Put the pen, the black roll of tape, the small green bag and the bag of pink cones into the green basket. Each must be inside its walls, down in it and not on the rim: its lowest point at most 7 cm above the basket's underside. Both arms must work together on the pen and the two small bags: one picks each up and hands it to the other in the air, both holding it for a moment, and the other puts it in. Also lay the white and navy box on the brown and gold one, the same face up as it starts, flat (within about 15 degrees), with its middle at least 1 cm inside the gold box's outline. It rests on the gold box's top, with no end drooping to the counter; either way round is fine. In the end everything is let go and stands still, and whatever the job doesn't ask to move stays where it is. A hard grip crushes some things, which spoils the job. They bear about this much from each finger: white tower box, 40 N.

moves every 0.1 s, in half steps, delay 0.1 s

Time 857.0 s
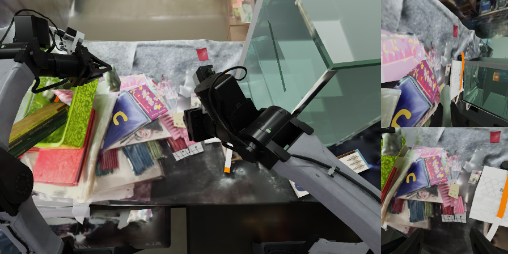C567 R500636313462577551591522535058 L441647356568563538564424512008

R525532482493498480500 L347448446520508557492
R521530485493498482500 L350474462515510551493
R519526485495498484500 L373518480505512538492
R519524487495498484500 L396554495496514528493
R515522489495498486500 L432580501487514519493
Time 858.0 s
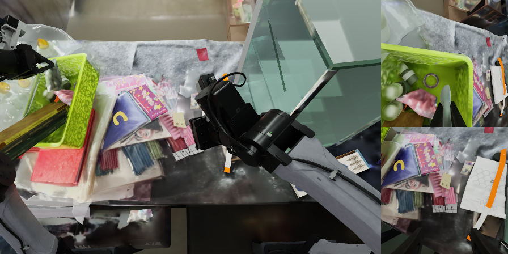C567 R505640310470583548592513536058 L400644357544576549587451497008

R496502504 L496508476490502503493
R496502504 L496510476490502503493
R496502504 L497508478492502503493
R496502504 L497506484494500502493
R496502502 L499504490
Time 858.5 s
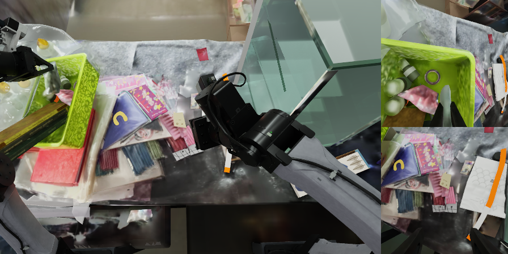C567 R505640309470583548592512536058 L400644355543577546588452498008

R496500502 L501502492
R496500504 L502500494
R496500502 L502500496
R498498502 L502496496
R498496502 L502494498
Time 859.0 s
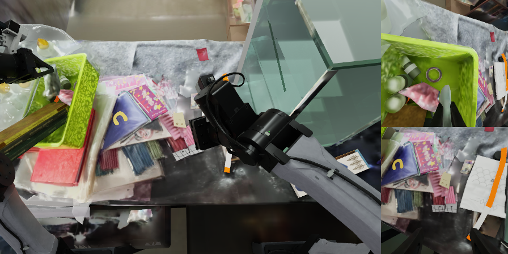C567 R505641310471583547592512536058 L399646354543578545588452499008

R498494502 L502492498
R498494502 L502490500
R498494502 L502488500
R498494502 L502488500
R498494502 L502492502
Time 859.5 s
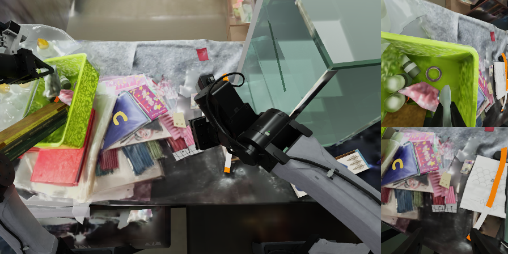C567 R505641310471583547592512536058 L399645354543578545588452499008

R498496502
R498496502
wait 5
L507520511496502500493
L513538519492502501493
L519560539490504501493
L528580558488506501493
L530592556488506501493
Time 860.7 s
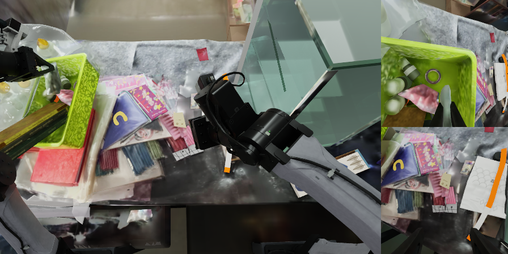C567 R505640310470583547592512536058 L400645355542578545588453498008

L527592542488504501493
L521576517488502499493
L515566509490502499493
L510562505490500499493
L506548506494500500493
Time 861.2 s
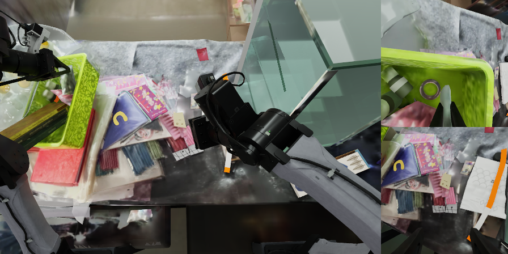C567 R505640310470583548592512536058 L405656362544580540588453497008

L503534510498500502523
L503526512500500502523
L503522510498500502517
L503522508
L504520506
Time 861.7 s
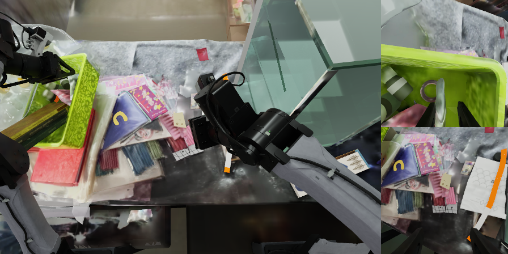C567 R505640310470583548592512536058 L406659361544581538588453498029

L502520506
L502520504498502500500
L502516500
L491488481
L482464465502502498500
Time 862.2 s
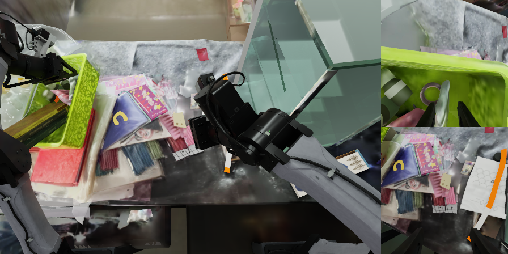C567 R505640310470583548592512536058 L406662362544582537588453499029

L460424443510498503500
L439378428520496507500
L438346414529492514500
L450340408533492518500
L479378416525496516500
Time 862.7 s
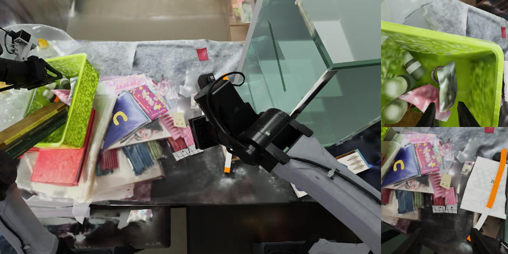C567 R505640310470583548592512536058 L398652352540581542589455502029

L490412439521500515500
L492452465515502511500
L493474480509502509500
L493476487510502507500
L491470489510502507500
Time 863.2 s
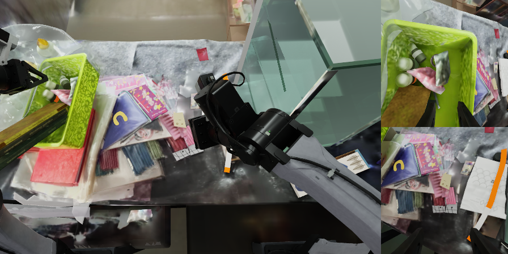C567 R505640310470583548592512536058 L398642344536580548591459500029

L493470489510502507500
L493470487510502507500
L493470487510502507500
L495476492508500505500
L496486498
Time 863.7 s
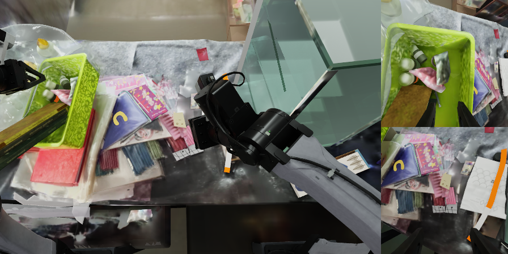C567 R505640310470583548592512536058 L397640343535579550592461498029

hold
L500510500
L500508500
L500508500
hold
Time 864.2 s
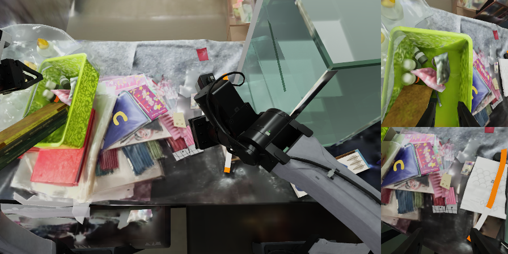C567 R505640310470583548592512536058 L397638342534579552593462497029

hold
hold
hold
hold
hold
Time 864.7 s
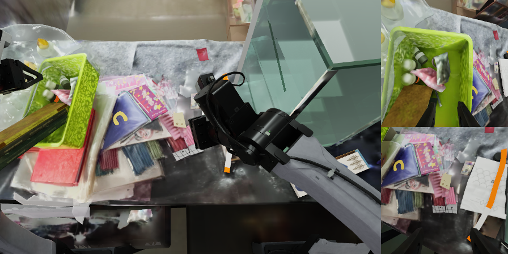C567 R505640310470583548592512536059 L397638343534579552593462497029

hold
hold
hold
hold
hold
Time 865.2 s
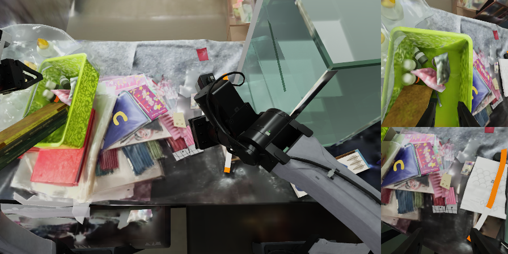C567 R505640310470583548592512536059 L397638343534579552593462497029

hold
hold
hold
hold
hold
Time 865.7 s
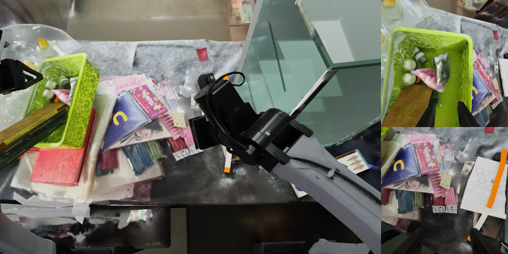C567 R505640310470583548592512536059 L397638343534579552593462497029

done
